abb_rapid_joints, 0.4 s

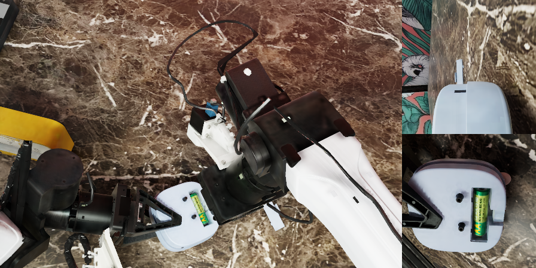R joints 40 111 90 -68 -25 1, 230 -7 109, -27 33 -91, 58 -69 -43, 3. L joints -28 102 11 61 48 104, 198 56 44, 16 -93 -33, -22 29 -93, 38. Camera 124 -13 754, 30 8 -95, 25 -97 0
T_ROB_R: MoveAbsJ [40.4,111.4,90.4,-68.5,-25.0,1.3], vmax, fine, tool0;
T_ROB_R: g_MoveTo 3.2;
T_ROB_L: MoveAbsJ [-27.8,101.7,11.3,60.6,48.0,104.1], vmax, fine, tool0;
T_ROB_L: g_MoveTo 38.3;

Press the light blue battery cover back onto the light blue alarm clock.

T_ROB_R: MoveAbsJ [41.5,106.3,84.8,-68.5,-5.5,2.5], vmax, fine, tool0;
T_ROB_R: g_MoveTo 12.0;
T_ROB_L: MoveAbsJ [-27.8,102.3,11.3,59.2,47.4,103.9], vmax, fine, tool0;
T_ROB_L: g_MoveTo 21.9;
